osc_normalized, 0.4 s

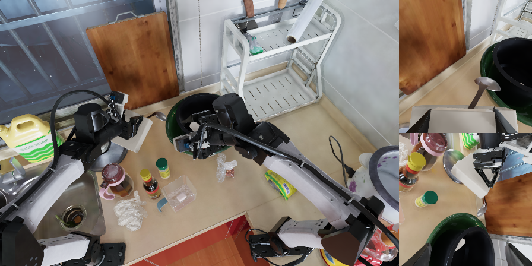R 265 -29 301, 41 73 -55, 71 13 69, 78. L 396 164 241, 79 -44 -42, -48 -88 2, 60. Camera -112 -47 875, 55 -2 -83, -5 -100 -1

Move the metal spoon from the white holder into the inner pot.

[-0.002, 0.001, 0.000, 0.007, 0.008, -0.003, -0.70, -0.179, -0.122, 0.023, 0.003, 0.014, -0.444, -0.08]
